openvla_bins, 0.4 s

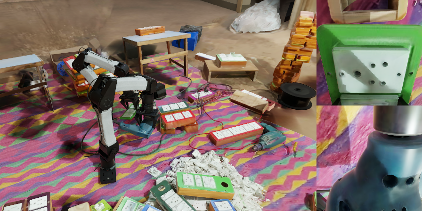R -57 104 1277, -3 86 50, 96 17 -22, 73. L -160 16 1500, 16 88 45, 93 2 -35, 56. Camera 906, 0 -84 -54

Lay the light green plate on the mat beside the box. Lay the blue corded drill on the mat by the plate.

118 146 153 127 104 114 86 118 148 116 125 124 127 42
